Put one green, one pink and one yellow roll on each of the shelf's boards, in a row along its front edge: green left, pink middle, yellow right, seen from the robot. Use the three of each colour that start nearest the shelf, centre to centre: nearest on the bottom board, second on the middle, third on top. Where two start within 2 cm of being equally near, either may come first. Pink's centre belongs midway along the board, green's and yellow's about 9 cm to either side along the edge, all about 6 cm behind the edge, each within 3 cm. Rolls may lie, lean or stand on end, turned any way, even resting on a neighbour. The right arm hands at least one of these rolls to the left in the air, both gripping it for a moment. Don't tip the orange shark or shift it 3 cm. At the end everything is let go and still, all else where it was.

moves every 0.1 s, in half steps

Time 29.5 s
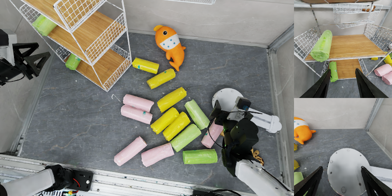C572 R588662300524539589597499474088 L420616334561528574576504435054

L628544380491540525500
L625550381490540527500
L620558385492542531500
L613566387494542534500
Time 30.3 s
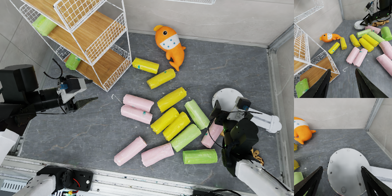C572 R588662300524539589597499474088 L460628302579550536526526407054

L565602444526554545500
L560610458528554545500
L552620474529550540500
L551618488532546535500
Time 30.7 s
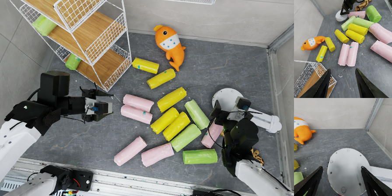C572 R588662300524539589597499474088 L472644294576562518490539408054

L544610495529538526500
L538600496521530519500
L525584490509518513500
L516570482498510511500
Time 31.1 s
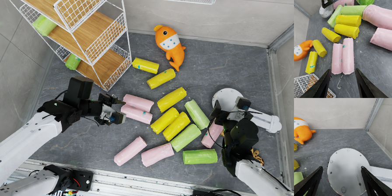C572 R588662300524539589597499474088 L479659293572569510472543414054

L506546483496504507500
L500528488
L497518491
L495516490
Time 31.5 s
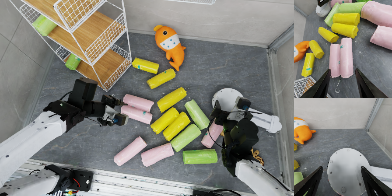C572 R588662300524539589597499474088 L480661292572569509470542415054

L495518490
L494518487
L495516490
L495510492
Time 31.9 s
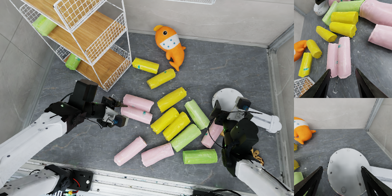C572 R588662300524539589597499474088 L479663291571570508469541414054

L499502497
hold
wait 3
L506520506
L511538512
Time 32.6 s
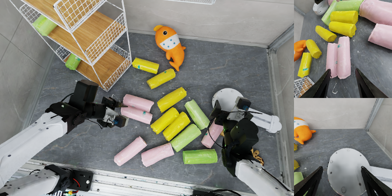C572 R588662300524539589597499474088 L479664291570570508469541414054

L511536512
L515534514
L519524519
L521526519
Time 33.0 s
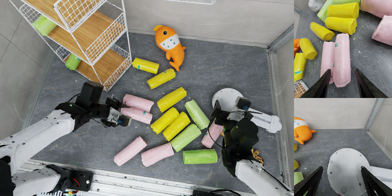C572 R588662300524539589597499474088 L481671292570571507468540414054

L516526515
L515520514
L512514515
L511512512
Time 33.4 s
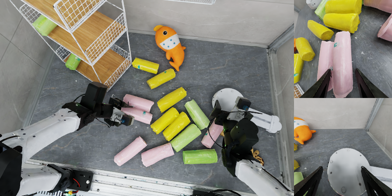C572 R588662300524539589597499474088 L483675294570571507469540414054

L511512509
L511514509
L509516508
L506512506
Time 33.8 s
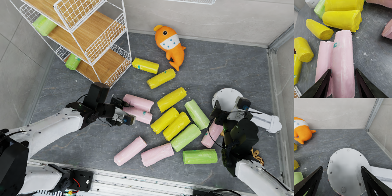C572 R588662300524539589597499474088 L485676295570571508469540414054

L504506505
L502502504
L502500504
hold
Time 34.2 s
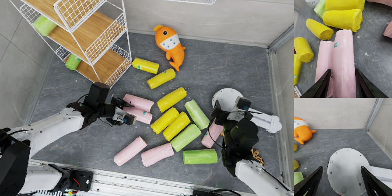C572 R588662300524539589597499474088 L485677295570571508469541414054

hold
hold
hold
L501500503501500498495
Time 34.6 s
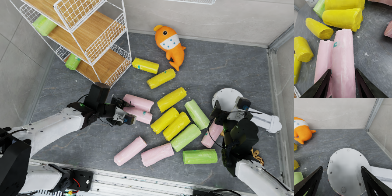C572 R588662300524539589597499474088 L485677295570571508469540414054

L501502503501500498495
L502502501501500498490
L500502500500500500490
L498500499500500500490
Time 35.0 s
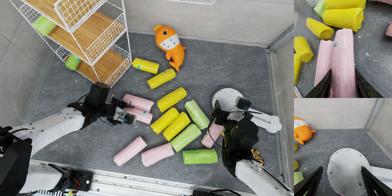C572 R588662300524539589597499474088 L485677295571570509470541414045

L498500499500500500490
L498500499500500500490
L499500497500500500495
L499480494500500500495
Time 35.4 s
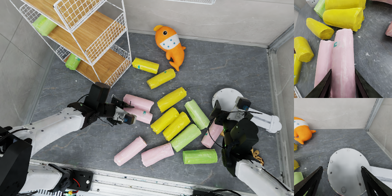C572 R588662300524539589597499474088 L485677295571570509470541414043

L497458491500500500495
L492424478500500500505
L491394470
L491390466
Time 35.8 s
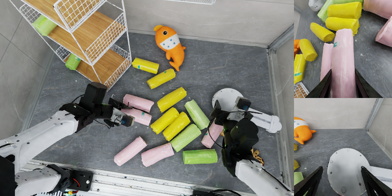C572 R588663300524539589597499474088 L484668292570571509470541414043

L490402465
L491442473
L493470481494500501500
L498484492
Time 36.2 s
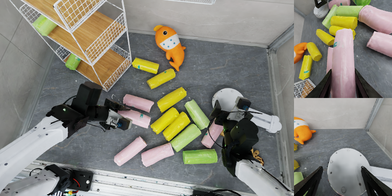C572 R588663300524539589597499474088 L482661288570571508469540414043

L501482498
L503480502
L503478502
L504478505
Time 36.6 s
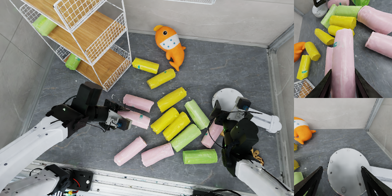C572 R588663300524539589597499474088 L482661288570571507469539413043

L504480505
L503486502
L502494501
L501498498
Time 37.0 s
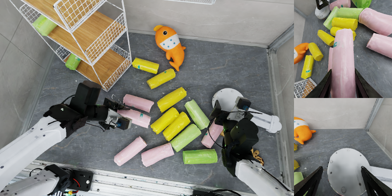C572 R588663300524539589597499474088 L483659288570570509470541414043

hold
hold
L483494494490492501507
L464488486481484504500
L440470485475474503500
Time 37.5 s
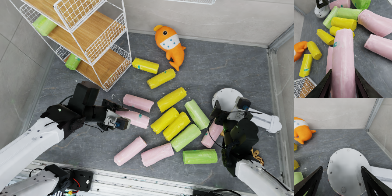C572 R588663300524539589597499474088 L481658287570571508471538412044

L423456491473464501500
L407440497471454498500
L398428496467450495500
L392420502468444491500
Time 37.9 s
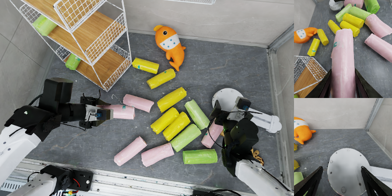C572 R588663300524539589597499474088 L465645290567571521498530405044

L389416502467440488500
L388418504469438485500
L389418507471436482500
L392426516475436479500
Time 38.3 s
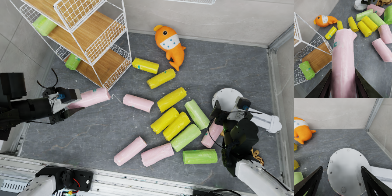C572 R588663300524539589597499474088 L447631294562570537530523407044

L396432521478436479500
L404436545480442475500
L409438570484444473500
L418442604489450469500
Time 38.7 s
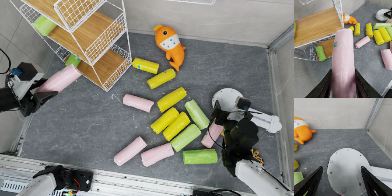C572 R588663300524539589597499474088 L428616304551566555564513424044

L424444625493454467500
L438440641503464469500
L447436652512468470500
L471440636525478473500
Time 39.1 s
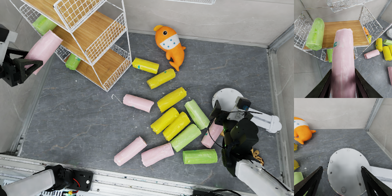C572 R588663300524539589597499474088 L418607324548560564579503439044

L489444624532486476500
L510450602539496477500
L527452591545502479500
L532466576545504479500
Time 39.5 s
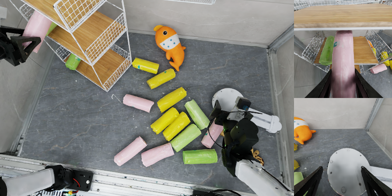C572 R588663300524539589597499474088 L420600338551543574581503442044

L531482563543504478500
L523486546542504479500
L518478535542502482500
L513476528540500486500
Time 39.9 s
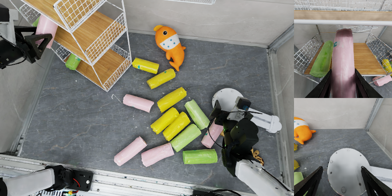C572 R588663300524539589597499474088 L424605344556530577581499442044

L515478524539500487500
L515490524533500490500
L515500524526498493500
L515508529519498496500
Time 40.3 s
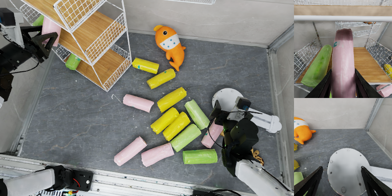C572 R588663300524539589597499474088 L428605346558517579581500441044

L513520532516496498500
L509534537508496498500
L507548538504494498500
L505544537503494499514
